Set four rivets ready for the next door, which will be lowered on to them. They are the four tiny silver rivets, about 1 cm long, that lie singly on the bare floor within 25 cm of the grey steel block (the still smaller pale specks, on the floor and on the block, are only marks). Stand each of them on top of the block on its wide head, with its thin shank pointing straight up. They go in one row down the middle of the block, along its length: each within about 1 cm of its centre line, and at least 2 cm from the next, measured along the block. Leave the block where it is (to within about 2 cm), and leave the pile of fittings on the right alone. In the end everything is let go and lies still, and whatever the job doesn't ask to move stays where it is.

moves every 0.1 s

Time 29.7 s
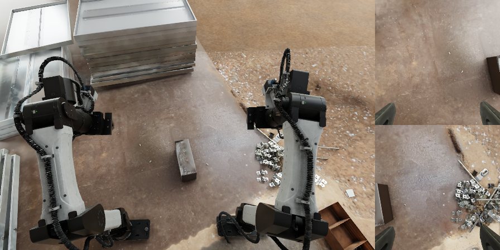C556 R561636350500587550600499500094 L424637345500588547600499501094

L502506504504499500460
L504513507508498500460
L506518510513497500460
L508513513519497501475
L508510519522497502485
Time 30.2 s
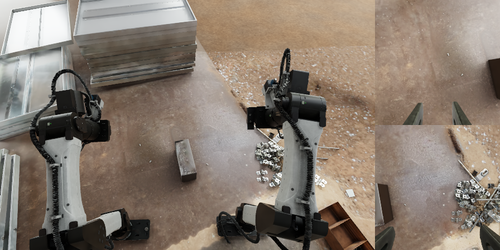C556 R561636350500587550600499500094 L426648345501586551600498502031

L507511524523496502500
L507514527522495502500
L506515528522495501500
L506513528522495501500
L505511528523494502500
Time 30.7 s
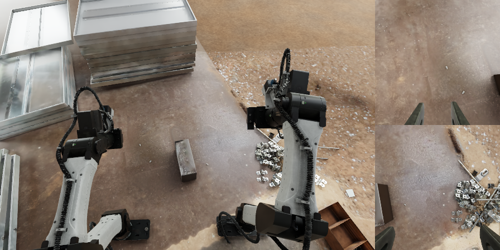C556 R561636350500587550600499500094 L430662351498577564600499504030

L506510528523494502500
L505509527523494502500
L504507527523494501500
L504505527523494501500
L504503525522494501500
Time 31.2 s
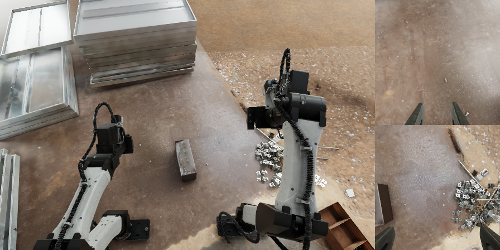C556 R561636350500587550600499500094 L433677357494566575600500507030

L504501524522494501500
L503502523521494501500
L503505523520494501500
L502506522518494500500
L502503520518494500500
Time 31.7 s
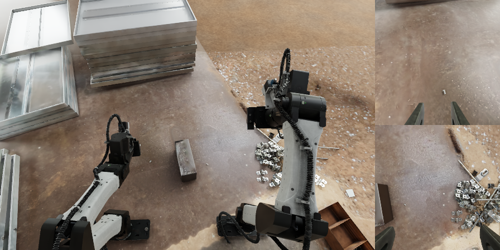C556 R561636350500587550600499500094 L436687362490556582599502511030

L502500519518494500500
L503500518518494500500
L503503518517493500500
L503505517516491500500
L502506517515490500500
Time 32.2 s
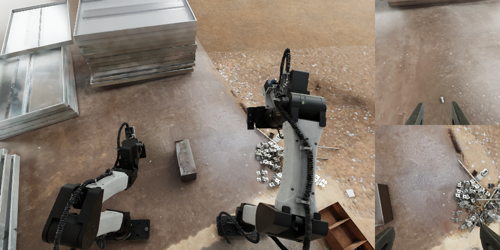C556 R561636350500587550600499500094 L437696365485549586599503515030

L502507517515489499500
L500508515511488498500
L500508513508488497500
L499505511506489496500
L499499512505491496500
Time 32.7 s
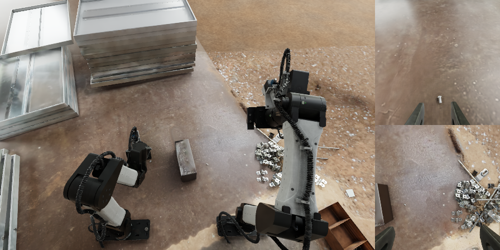C556 R561636350500587550600499500094 L438708368476548584597504526030

L500497512503492496500
L501498511502493496500
L501503508499494497500
L500509503496494498500
L500510502494494499500
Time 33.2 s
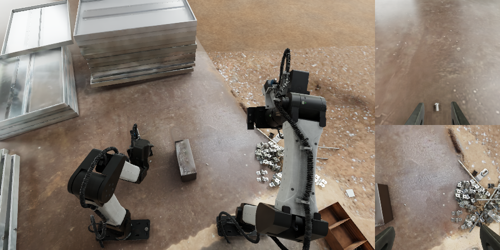C556 R561636350500587550600499500094 L439709371473548583595500531030

L500509502494495499500
L500510501494495499500
L499512500495496499500
L499510500496496500500
L499506500497497500500
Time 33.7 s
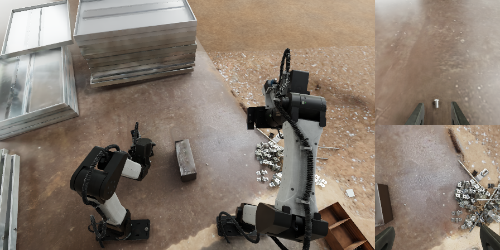C556 R561636350500587550600499500094 L439713370471555579594500534030

L500501502
L500499503
L500498503
L500498503
L500498502
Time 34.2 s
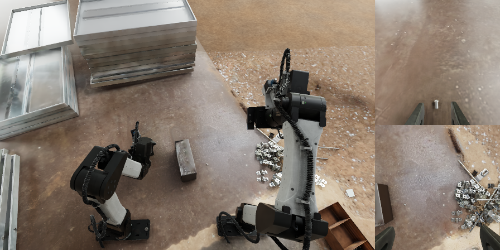C556 R561636350500587550600499500094 L439713371470555578593500536030

hold
hold
hold
hold
hold
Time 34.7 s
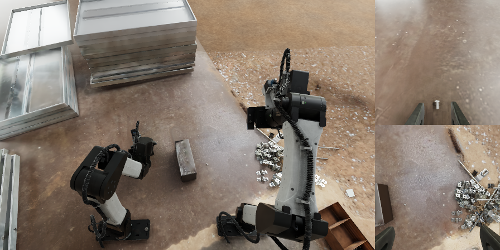C556 R561637350500587550600499500094 L438712371469555578593501536030

hold
L500504501500500500494
L500507501500500500494
L500508502
L501505504
L501499505504500499500
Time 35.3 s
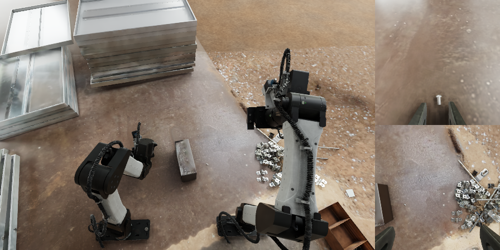C556 R561637350500587550600499500094 L438717370469558575593503536025

L501497506505500499500
L501498506505501499500
L501500505504501499500
L500501503503501499500
L500503502
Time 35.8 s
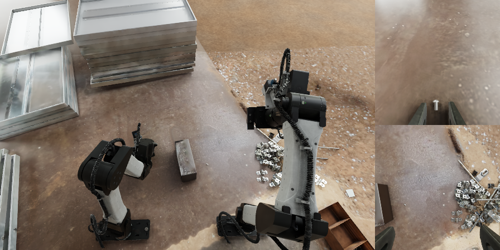C556 R561637350500587550600499500094 L439717372469555577593501537025

L500505501
L500505500
L500505498
L500505497
L500505497
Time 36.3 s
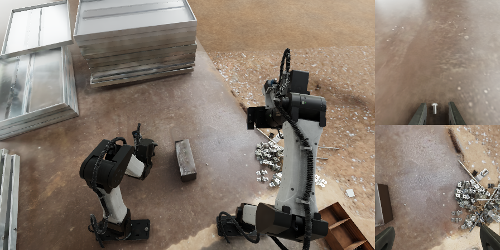C556 R561637350500587550600499500094 L439717372469554578593500537025

L500505497
L500505497
L500505497
L500505497
L500505496
L500505496
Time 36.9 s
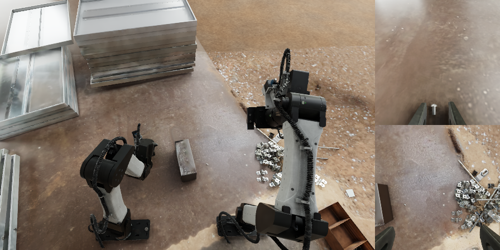C556 R561637350500587550600499500094 L439717373469553579593500537025

L500504496
L500504496
L500504496
L500504497
L500504497
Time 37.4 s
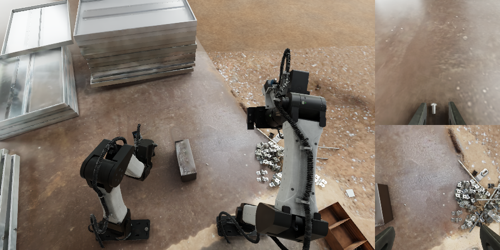C556 R561637350500587550600499500094 L439717372469553579593500536025

L500504497
L500504497
L500504497
L500504497
L499503498498500500475
L498502499498500500475
L499501500499500500493
hold
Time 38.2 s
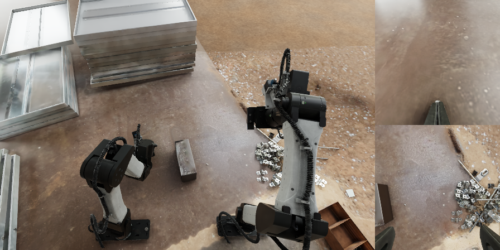C556 R561637350500587550600499500094 L438717372469553579593500537002

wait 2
L502497500
L503493499498500499498
L506489499496499497498
L508486498494497495498
L510482500494495494498
L513479502495494493498
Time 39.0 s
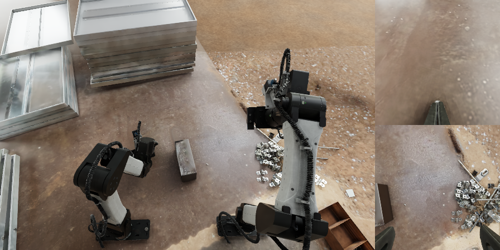C556 R561637350500587550600499500094 L440717370470562573593501537002

L515476504496493491498
L515472505497492490498
L515469507498491490498
L516465508499490490498
L518462510499490489498
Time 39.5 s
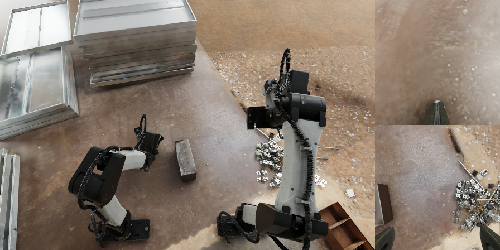C556 R561637350500587550600499500094 L445715367473576559590499543002

L519460510499489488498
L520460508499489487498
L521460507498488487498
L522460505496488486498
L524459506496487486498
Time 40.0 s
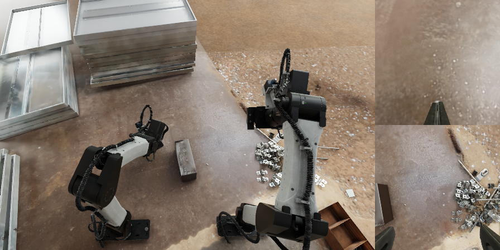C556 R561637350500587550600499500094 L453708367479586546584492553002

L526461504494487485498
L527465501491487485498
L529470499488487485498
L530473496486486485498
L531474495486486485498
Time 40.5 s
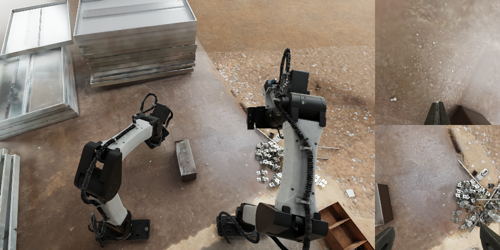C556 R561637350500587550600499500094 L464698367493595529574485566002

L531474494485486485498
L532475494485487485498
L533475494485487484498
L535477492485487484498
L536478492485487484498
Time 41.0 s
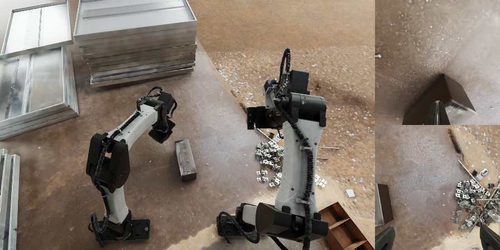C556 R561637350500587550600499500094 L475692365510599507560488579002

L537482493485487484498
L538484493485488484498
L528487496490491489498
L525492497491491490498
L523496498492492490498
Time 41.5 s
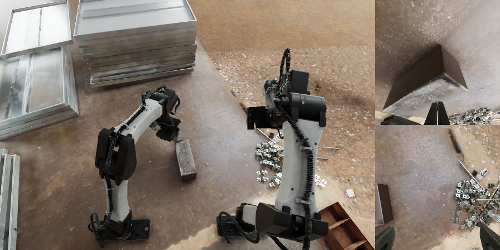C556 R561637350500587550600499500094 L486691361527596491548495587002

L523498501493492490498
L518496504496494493498
L514497506498495494498
L512498508499495494498
L510499509499495494498
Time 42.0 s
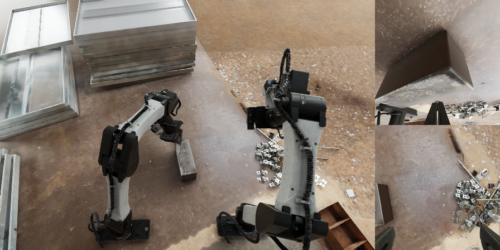C556 R561637350500587550600499500094 L490693359536592483543500590002

L508502509499495494498
L508503510500496495498
L506504510501496496498
L504506512501496497498
L502504512502496498498
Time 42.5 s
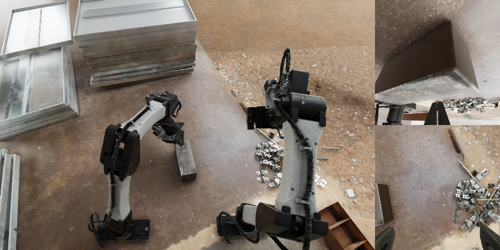C556 R561637350500587550600499500094 L493695358541589478541503591002

L501502513503497499498
L500500513504497499498
L500499513505497499498
L500499513505497500498
L500499513505498500498
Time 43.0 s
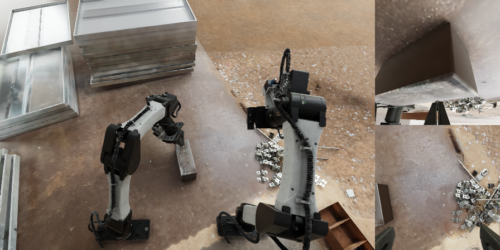C556 R561637350500587550600499500094 L493696359542588479540503592002

L500498511504498500498
L499497509503499500498
L499497507
L500497505
L500498504
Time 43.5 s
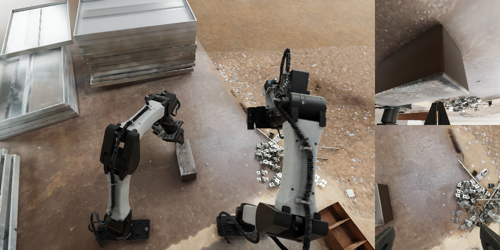C556 R561637350500587550600499500094 L493695361543588482539500592002

hold
hold
hold
hold
hold
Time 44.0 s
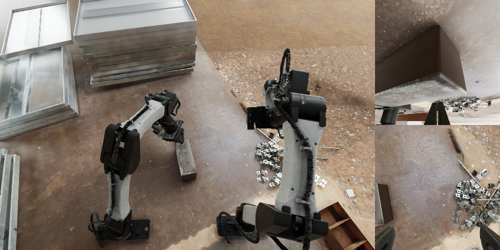C556 R561637350500587550600499500094 L493695361543588482539500592002

hold
L499503499
L498505498
L498507498
L498509498
L498511497
L497513497
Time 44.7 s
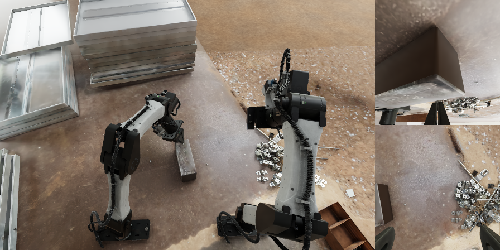C556 R561637350500587550600499500094 L493696362543589483539499592002

L497512496
L497510496
L498508496
L498507496
L498507496
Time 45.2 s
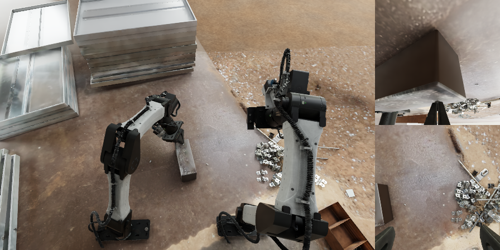C556 R561637350500587550600499500094 L493697362543589483538499592002

L498506496
L498504497
L499504497
L499504497
L499504497
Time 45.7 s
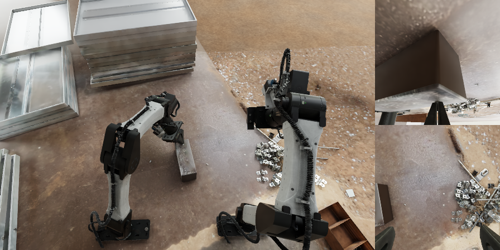C556 R561637350500587550600499500094 L493697362544588483538499592002

R498506503504501500460 L499502498500501501514
R496513505508502500460 L499500498500501501507
R494519508513503500460 L499499498500501501510
R492513512519503499475 L500496499
R492510518523504498485 L498492498500501501510
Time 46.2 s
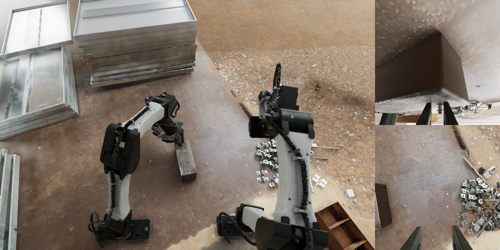C556 R559647349499586551600501500033 L492698361543589482538500592013

R493511523524505498500 L497488500501501500507
R494513526523506498500 L490480500507505497500
R495513527523506498500 L482473500512509495500
R495512528523506498500 L473467498518513493510
R495511527523506498500 L468460497523516491509
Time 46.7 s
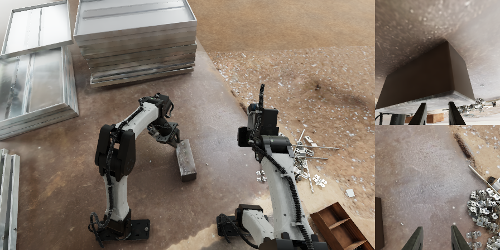C556 R554663353501576565600500498031 L485696360544589484544495590027

R495509527523507498500 L469457499527518491505
R495507527524507498500 L471458500528519491500
R496505526524507498500 L472461500528520492500
R496504526524507499500 L473464499528521493500
R497501525523507499500 L473464498529521495500
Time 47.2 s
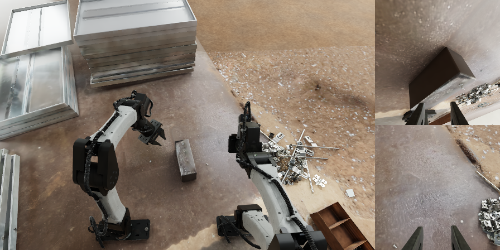C556 R549677358505566575600498495031 L470687358547588498558471576029

R497499524523507500500 L473463498530521495500
R497499524521507500500 L473463498530521497500
R496502523520507500500 L473463499530521498500
R496502521519507500500 L474464498530521499500
R497500520519507500500 L474465497530522500500
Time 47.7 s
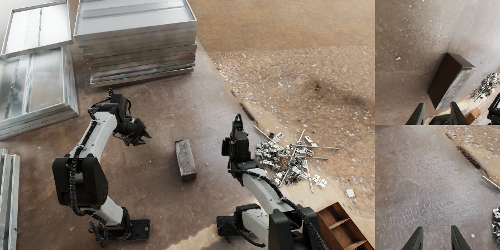C556 R546688362509556582600497491031 L455680357547587514571454553029

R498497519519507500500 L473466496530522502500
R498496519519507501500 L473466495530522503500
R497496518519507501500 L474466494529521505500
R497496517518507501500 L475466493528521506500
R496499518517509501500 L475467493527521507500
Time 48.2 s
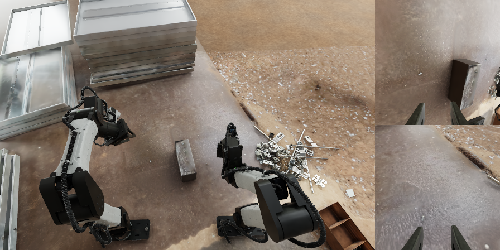C556 R544697366513549586599495488031 L440673356543585530583449524029

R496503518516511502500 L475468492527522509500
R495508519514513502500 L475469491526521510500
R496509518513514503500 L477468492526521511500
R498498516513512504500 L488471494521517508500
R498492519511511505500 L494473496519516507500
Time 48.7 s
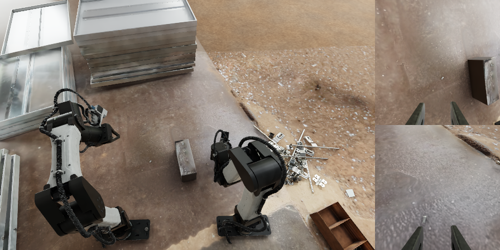C556 R541709368522548585598493479031 L426669353538583540591459500029

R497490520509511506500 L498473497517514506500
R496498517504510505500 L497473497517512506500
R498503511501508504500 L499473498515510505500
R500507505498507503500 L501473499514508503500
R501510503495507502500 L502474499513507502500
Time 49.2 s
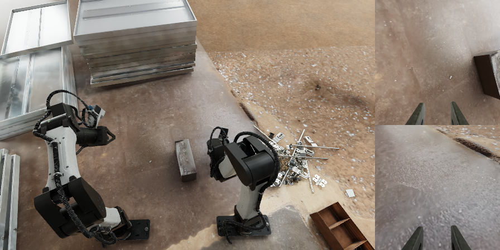C556 R539709373525547585596499472031 L422668352536583543593465488029

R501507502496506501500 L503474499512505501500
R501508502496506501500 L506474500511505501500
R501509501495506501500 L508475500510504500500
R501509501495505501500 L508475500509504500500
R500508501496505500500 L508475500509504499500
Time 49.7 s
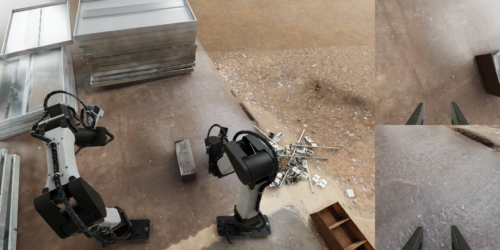C556 R539712374527552581595500468031 L422668352536582544593467486029

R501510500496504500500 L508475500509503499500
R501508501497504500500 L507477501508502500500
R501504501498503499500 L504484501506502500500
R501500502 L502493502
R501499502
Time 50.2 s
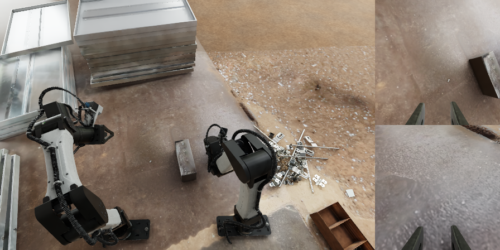C556 R539715373528555579594499467031 L423661352538578550593468480029

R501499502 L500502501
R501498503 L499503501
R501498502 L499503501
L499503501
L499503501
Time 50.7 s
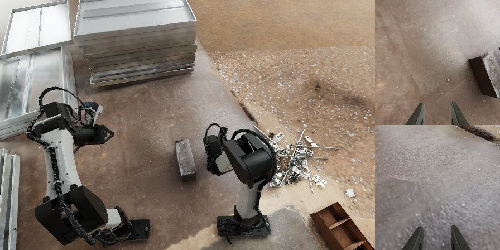C556 R539714374529555578594499466031 L424661352538578550593468480029

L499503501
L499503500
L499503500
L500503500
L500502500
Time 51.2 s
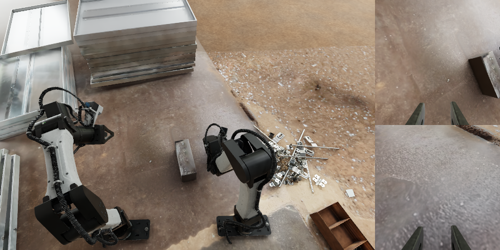C556 R540714374530555578594498465031 L424661352538578549593468480029

hold
hold
R499493491499500501500
R498487481497499502500
R499480468495499503500
R501478460494499503500
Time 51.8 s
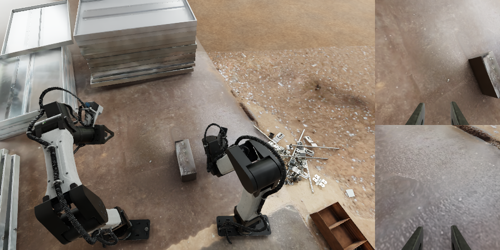C556 R538709370528556578594500466031 L424661352538578549593467480029

R503487458491499502500
R504498458489499501500
R505505460489499501500
R505507464490499501500
R505506469491499501500
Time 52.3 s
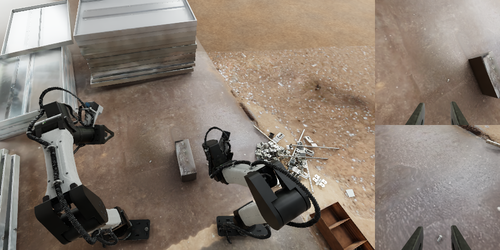C556 R538704359526561575595500467031 L424661352538578549593467480029

R504505474492499501500
R503505478494499501500
R502506479494498501500
R502506480495498501500
R502505480495498502500
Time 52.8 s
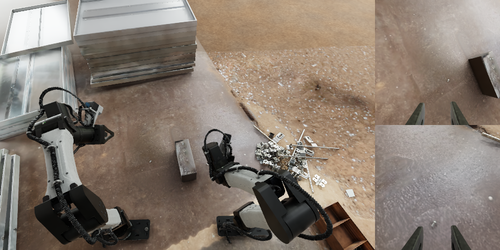C556 R538703354526565572595498468031 L424661352538578549593467480029

R501505481495498502500
R501506483496499502500
R501507486496499502500
R501507488497499502500
R502506490497499502500
